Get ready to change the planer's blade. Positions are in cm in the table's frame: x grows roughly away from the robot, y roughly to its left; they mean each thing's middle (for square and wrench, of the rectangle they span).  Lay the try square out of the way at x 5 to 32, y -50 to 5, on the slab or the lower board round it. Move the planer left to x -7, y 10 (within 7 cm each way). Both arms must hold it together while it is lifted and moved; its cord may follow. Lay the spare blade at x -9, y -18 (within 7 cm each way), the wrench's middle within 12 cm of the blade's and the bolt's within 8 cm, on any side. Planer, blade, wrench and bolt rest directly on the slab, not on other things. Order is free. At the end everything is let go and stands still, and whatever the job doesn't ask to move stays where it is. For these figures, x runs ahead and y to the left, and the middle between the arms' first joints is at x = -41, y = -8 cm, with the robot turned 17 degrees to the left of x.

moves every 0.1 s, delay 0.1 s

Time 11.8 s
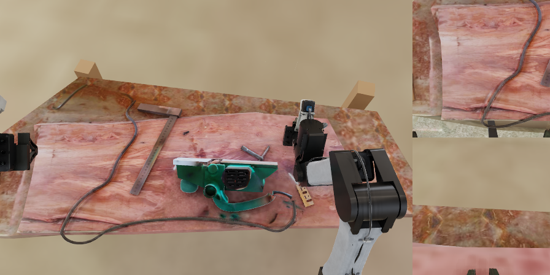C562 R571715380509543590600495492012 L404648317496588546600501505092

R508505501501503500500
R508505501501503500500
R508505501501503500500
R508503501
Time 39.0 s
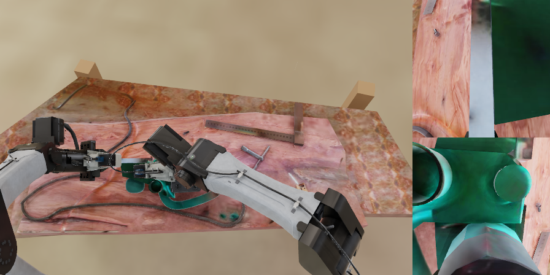C562 R486692326482591537492461592054 L442705337572563529504538408012

R492482503511498506490 L499493508512502491490
R494484501508498506490 L500496504508502491490
R495482500506498506490 L501494501505502492490
R496485499505498506490 L501497499504502492490
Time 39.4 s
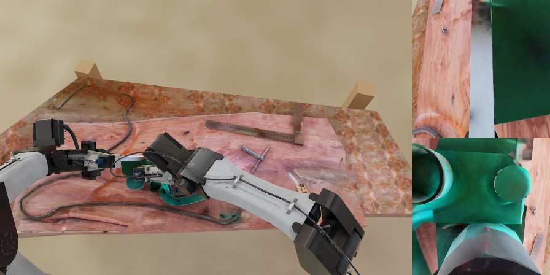C562 R485694328481588543493455589054 L441707340573559534504546411012

R496489499504498505490 L501499498503501493490
R496491498504497504490 L501501498502501493490
R495493498503497504490 L501502497501501494490
R496495498502497504490 L502504497501501494490
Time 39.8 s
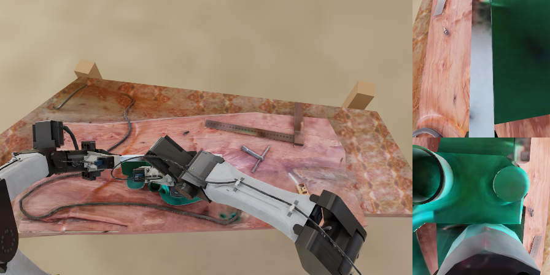C562 R484695328479587546494452588054 L441708341574557535504548412012

R496498498502497503490 L502506496500500495490
R497500497501497503490 L502507496499500495490
R498500497501498502490 L501505496499500496490
R498500498 L500504496499500497490
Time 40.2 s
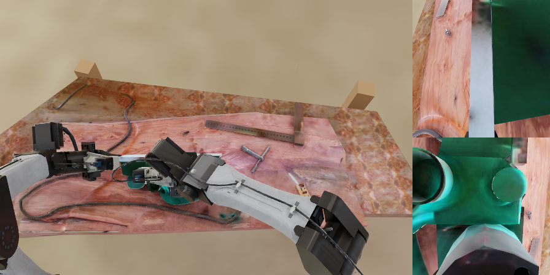C562 R484695328477585547494451587054 L441709341576555536505550413012

R499500498 L500504496498500497490
R499500498 L500504496498500497490
R499500498 L500504496499500497490
R499500498 L501503496
R499500498 L501503496
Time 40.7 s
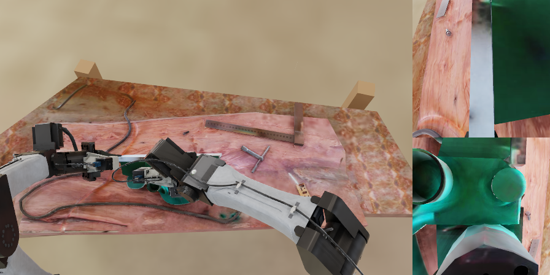C562 R483695328477585547494450587054 L441709341576554536506550413012

R500500498 L501502496
L501502496
R500500498 L501501496
L501501496
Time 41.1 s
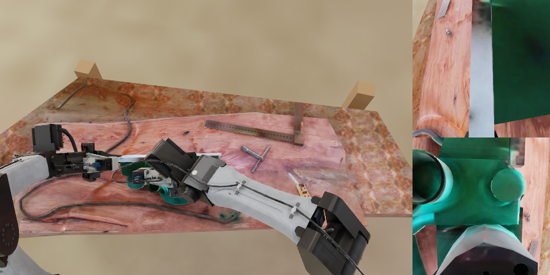C562 R483695328476585547493450586054 L440709341577553536506550414012

L501501497
L501501497
L501501497
L501501497
L501501497
L501501497
L501500498
hold
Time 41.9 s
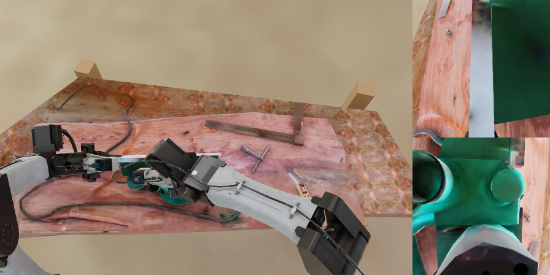C562 R483695328476585547493450586054 L440709341577552536507550414012

hold
R501500499499500500539 L501500499499500500540
R501500499499500500539 L501500499499500500540
R500496499500500501525 L499499502501500502539
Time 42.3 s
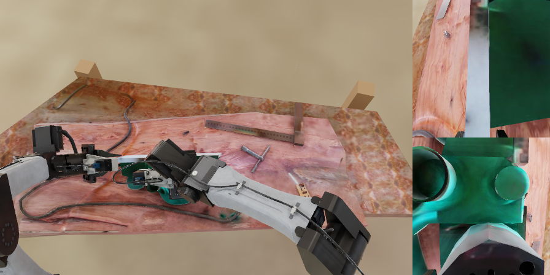C562 R484696327476586546492451587079 L441710339578552535508547412037

R498490501 L496498506504500504514
R502478495 L493497505504500504507
R506466489 L490495504504500504500
R507456487503500502500 L483489502504500504500
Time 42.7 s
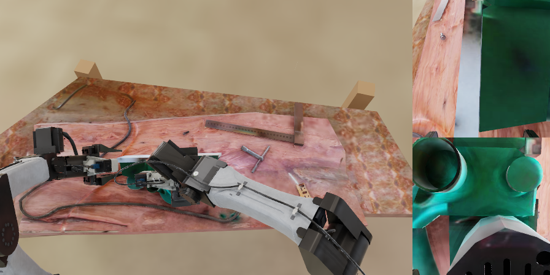C562 R486695325478587544492454588091 L442710338579551533509544411063

R503451485504500504500 L477482502505500505500
R504451486504502505500 L476473513507498506500
R507450489505504507500 L479465523509497507500
R516460494504509509500 L490467530507496508500
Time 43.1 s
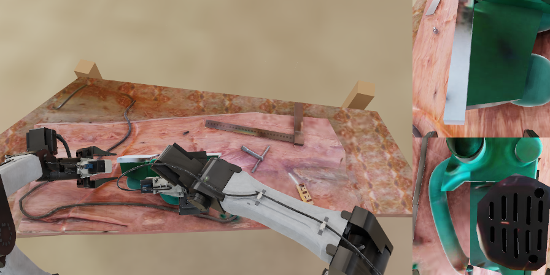C562 R492686317480589541492457590091 L438708336579553530510538408063

R523470498503513511500 L496472533504495509500
R531489502501516509500 L503479532499493509500
R536506504499518507500 L510483531497493509500
R537513509498519507500 L513489529494491508500
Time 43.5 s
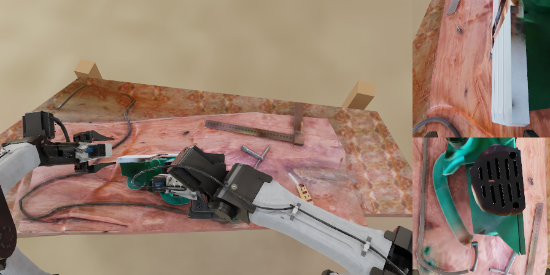C562 R500679314477587544506456590091 L437702344574558534511540409063

R537512509497519508500 L519491529494491507500
R536510509498519509500 L527493527493492505500
R535509508498518509500 L532496525492492504500
R535510507497517508500 L535499521491492502500
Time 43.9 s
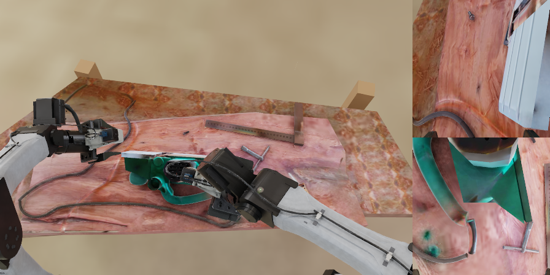C562 R514685316481587545528461588091 L440701351564568536516534407063

R535511507497517508500 L539502517491493502500
R534511508498517509500 L541505514490493501500
R534511507498517509500 L544506512489494501500
R535511507497517508500 L546507510488494500500
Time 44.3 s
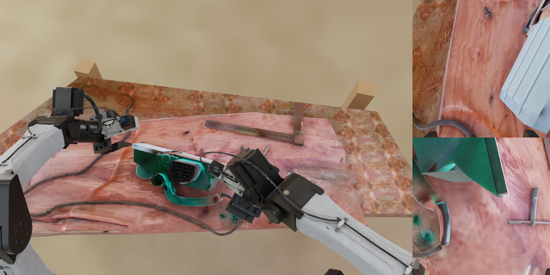C562 R527691316483588544547468582091 L446701358555575537524528407063

R534511507497517508500 L548508507488495500500
R534511507497516508500 L549509505487495499500
R534512506497516508500 L550510504487495499500
R534512506498516508500 L551511503487495499500
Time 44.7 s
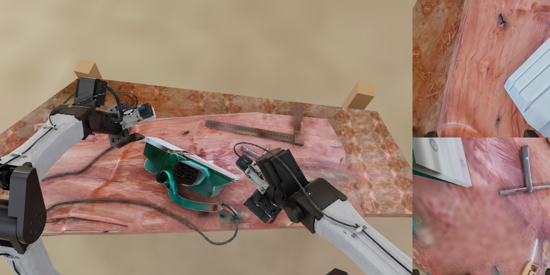C562 R540696317485589543565476572091 L454703364547580536533522408063

R534512507498515508500 L551512502487496499500
R534512507498515508500 L552512501487496499500
R534512507497515508500 L553513501487497499500
R534512506497514508500 L552516500488497499500
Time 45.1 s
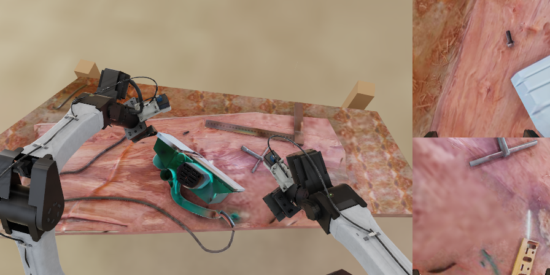C562 R553701318487590541580485558091 L462705368541586532541514410063

R534512506498514508500 L551519500488497500500
R533514507498512507500 L548524498489498500500
R532516507498511506500 L544529496489499500500
R520512506499505504500 L537525491491501499500
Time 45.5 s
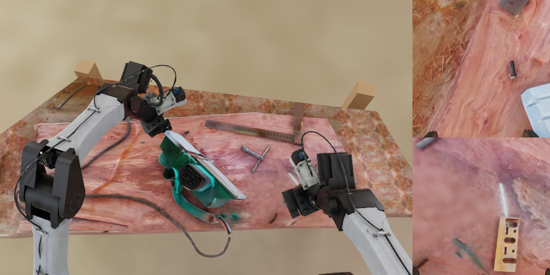C562 R565706319487590541592495540091 L470708372536589528548508413063

R513518506498502502500 L535524489493502498500
R509520508499501502500 L536523488494503498500
R511523507498502501500 L537526487493504498500
R508516504 L536524485493505497500
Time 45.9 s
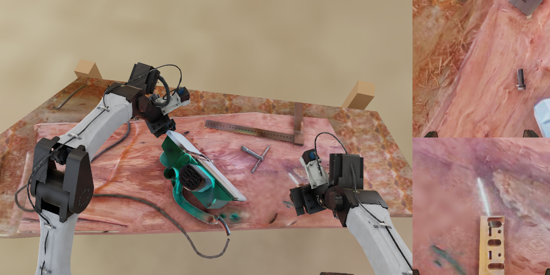C562 R570712321486591540594500533091 L472713374533591526551506415063

R505513505 L533518486495505496500
R503512507 L532518486495506496500
R503513505 L532521485495506497500
R503512504 L533523486495506497500
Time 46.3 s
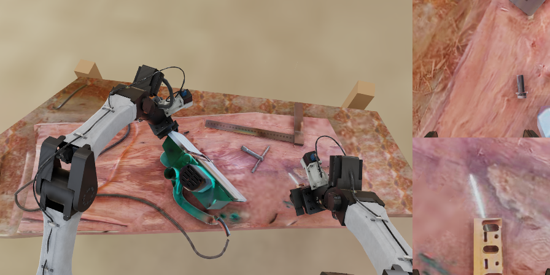C562 R571716321486591540595501532091 L473715374532591526552505415063

R503511505 L533524486495506497500
R503510505 L533526486495506497500
R503511505 L532528486495506497500
R503510505 L531530486495506498500
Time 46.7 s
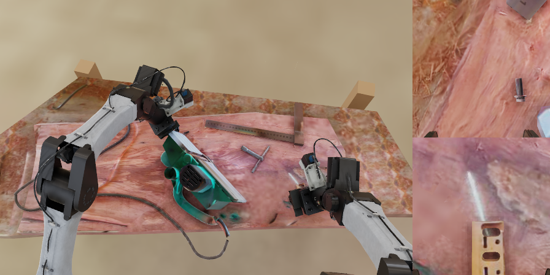C562 R571720322486591540595501532091 L474715374534591526552505415063

R503507504 L530530485495506499500
R503504503 L528530485494505500500
R503502504 L527530485494505500500
R503502504 L527530485495505500500
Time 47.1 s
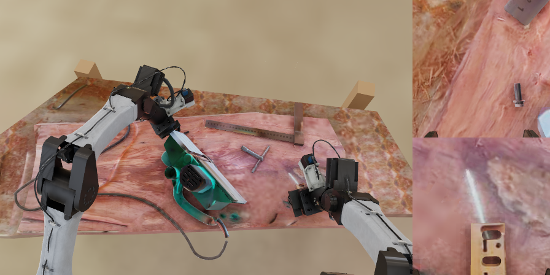C562 R571721322486591539595501532091 L475715375535590526552504414063

R503502504 L527530484495505500500
R503502503 L526530484494505500500
R502500503 L526530484494505500500
R501499503 L525530484494505501500
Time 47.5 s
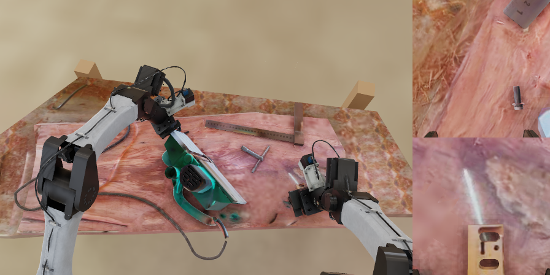C562 R571722322486591539595501533091 L475715375536590526551504414063

R501498503 L525530484494505501500
R501498503 L525530484494505501500
R501498503 L525530484494505501500
R500498503 L525530484494505501500
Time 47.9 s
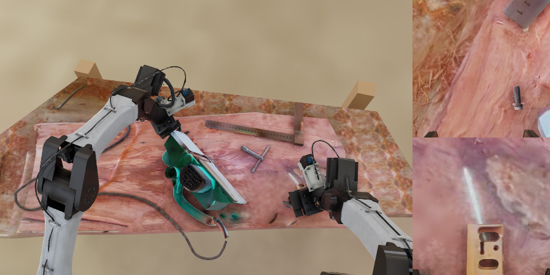C562 R571722322486591538594500533091 L475715375536590526551504414063

R500498503 L525530484494505501500
R500498503 L525530484494505501500
R500498503 L525530484494505501500
R500500500 L500500500500500500500
hold
L502502499
R500501498 L502502499
R500501498 L502502499
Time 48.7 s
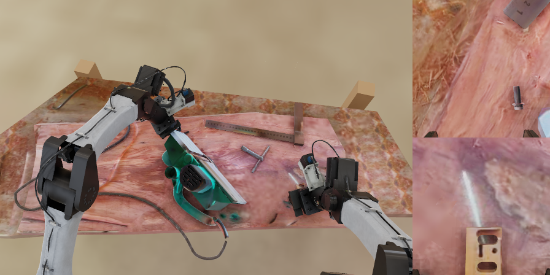C562 R572722323486591539594500533091 L475715375536590526552504414063

R500501498 L502502499
R500501498 L502502499
R500501498 L502502499
R500501498 L502502499
R500501498 L502502499
R500501498 L502502499
R500501498 L502502499
R500501498 L502501499
L502501499
L502501499
L502501499
L502501499
L502501499
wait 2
R500506500499500500460 L501501499500500500483
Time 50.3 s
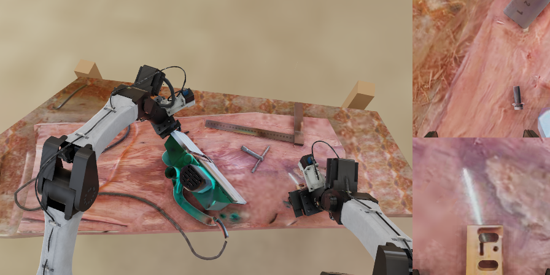C562 R571722322486591539594500533091 L475715375536590526552504414063

R500513500499500500460 L501501499500500500483
R500513499498500500460 L499501501500500500491
R500512494496500500460 L496501504
R500510491495500500471 L496501504
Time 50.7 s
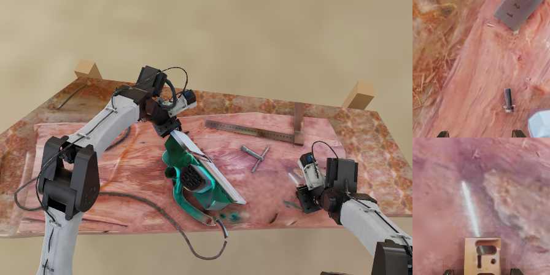C562 R571723325485589543594500534034 L477716374537590524550502414047

R501509491495500499487 L496501504
R501507491495500499487 L496501504
R501505492495500499487 L496501504
R501504492495500499490 L496500504
R501502493496500499490 L496500503
R500487495496500499490 L493499507500498501500
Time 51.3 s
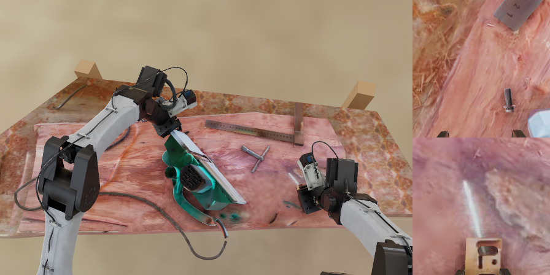C562 R571723324485589542594500534026 L477716374537590524550502414047

R499473496497500499490 L490497511
R499459504 L487495514500497500500
R492450520505499499490 L481490515497493499500
R483448528507498500490 L476485515494489498500
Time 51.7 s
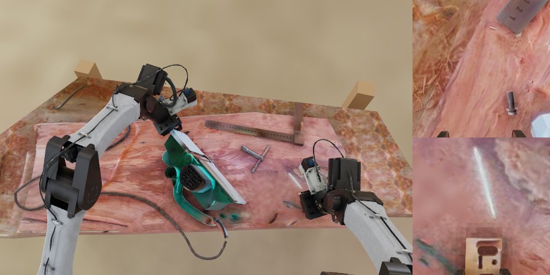C562 R571717318486593534594502533026 L477715375537590523551501414047

R483461523505498500490 L477484514495489498500
R476475521504499500490 L477476512494486496500
R469485522503498500490 L479470507491484494500
R462492525502498501490 L479468503490481493500
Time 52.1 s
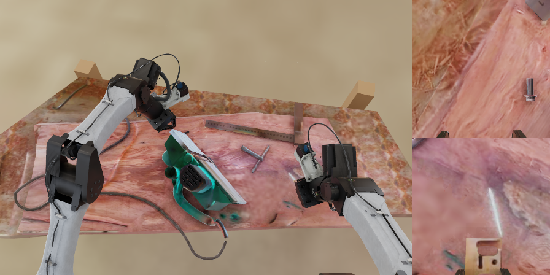C562 R565708323485592536593501537026 L471715376535592516560491420047

R462496527502499501490 L479470501489479492500
R465504526502500501490 L479473496488478492500
R467510524502500500490 L481476493488478492500
R477512519 L482477489487478492500
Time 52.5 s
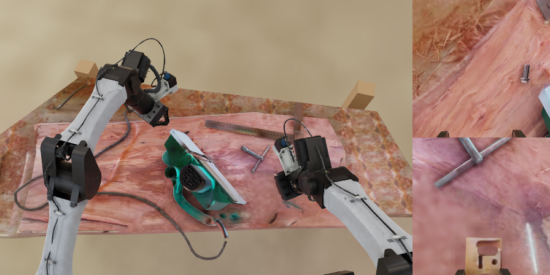C562 R553711328482592536591501542026 L466710375537592510574478436047

R485511515 L482475485486478492500
R492509513 L481472483486478492500
R493512509 L481468482487477492500
R495517504 L484461484489477492500
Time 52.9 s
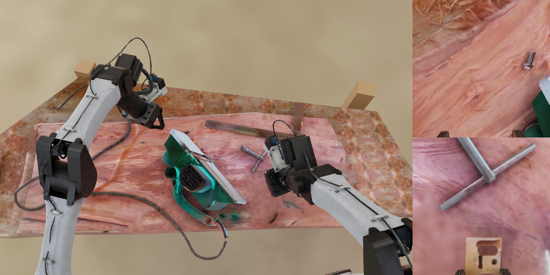C562 R548715332482591538591501541026 L462713370540592501584464459047

R496522500 L487455486490477492500
R498522496497499499490 L492455489490478492500
R498519496497499499490 L495460490489478492500
R498512497 L499463494488477492500
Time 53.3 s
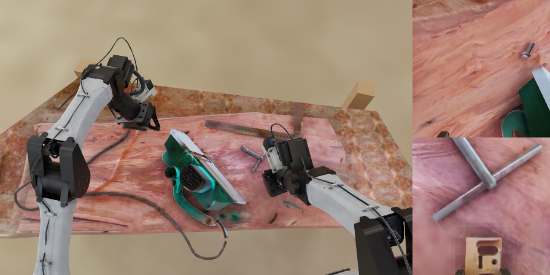C562 R548720333482590539591501541026 L460709365545589496588455484047

R497508498 L502464498489477492500
R497506498 L504464501490477492500
R497506498 L505468502489477492500
R497506498 L506472501487477492500
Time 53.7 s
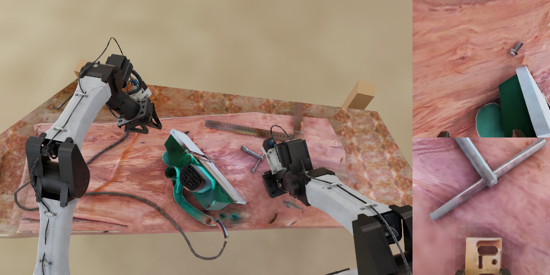C562 R548721333482590539591501541026 L463706363551586493586450510047

R497506498 L507475501487477493500
R498505498 L507479500486478493500
R498502500 L505482499486479493500
R499501500 L503483499488483494500
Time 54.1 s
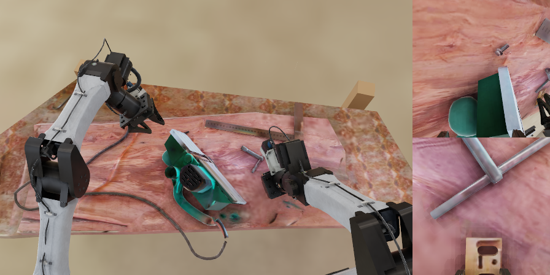C562 R547722333482591537591501541026 L465703363557582493578448535047

L503485498489484495500
L504485499489484495500
L503487498490485495500
L501486497493489496500
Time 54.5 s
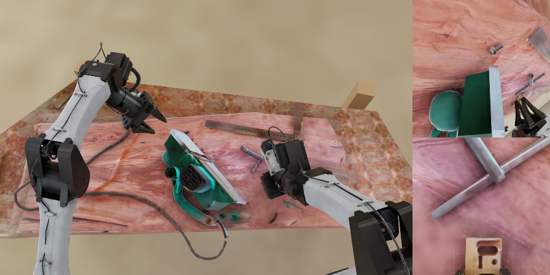C562 R547722332482591537591501541026 L467702364562578493569451553047

L499485496496494497500
L498481498500497498500
L498480499
L497481499
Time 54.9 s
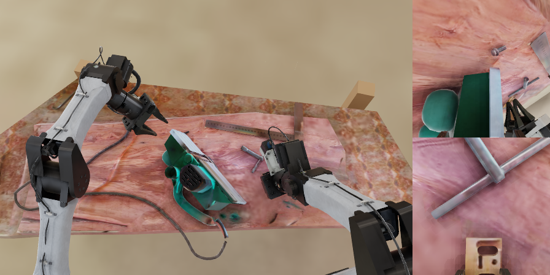C562 R547722332482591537591501541026 L468703363563577492564453561047

L497481499502499498500
L497481499503499499500
L498482500503499499500
L498484499
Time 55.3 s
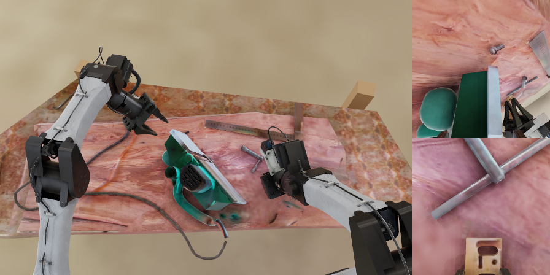C562 R547722332483591537591501541026 L468702363564576492564453561047

L498490499
L499497499
L499502499
L499503499
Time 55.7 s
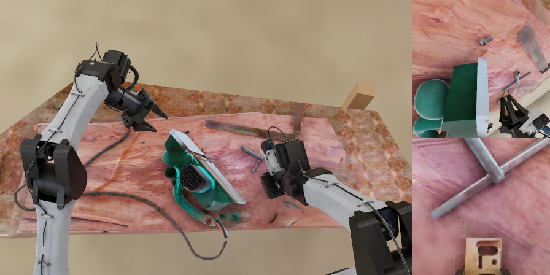C562 R547722332483591537591501541026 L469698363565576495563450559047

L499503499
L499503500
L499503500
L499502500
L500502500
L500502500
L500502500
L500502500
R500499501500500500540
R500498501500500500540 L500502500
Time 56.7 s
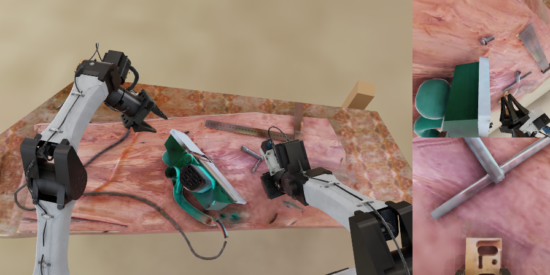C562 R547722332483591537591501541034 L469698363565576494563451560047

R500484501500500500540
R499471501500500500528
R496455504503500500519
R491443510507500501506
